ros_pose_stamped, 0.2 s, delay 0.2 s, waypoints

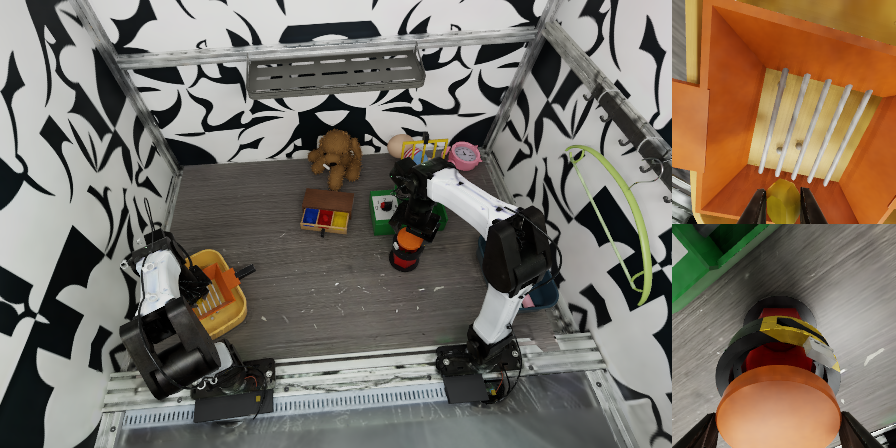R 302 -175 135, -1 0 -100, -58 -82 1, 70. L 183 394 94, 3 2 -100, 67 -74 1, 18. Camera -181 50 940, 56 -3 -83, -8 -100 -2
right_pose: {position: {x: 0.3021, y: -0.1747, z: 0.1347}, orientation: {x: 0.953, y: -0.302, z: -0.005, w: 0.001}}
right_gripper: {position: 0.0697}
left_pose: {position: {x: 0.1827, y: 0.3943, z: 0.0936}, orientation: {x: -0.933, y: -0.361, z: -0.016, w: 0.003}}
left_gripper: {position: 0.0177}

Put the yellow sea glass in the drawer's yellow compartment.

right_pose: {position: {x: 0.3033, y: -0.1748, z: 0.1284}, orientation: {x: 0.955, y: -0.297, z: -0.001, w: 0.001}}
right_gripper: {position: 0.0657}
left_pose: {position: {x: 0.1882, y: 0.3752, z: 0.1062}, orientation: {x: -0.939, y: -0.344, z: -0.007, w: -0.004}}
left_gripper: {position: 0.0137}
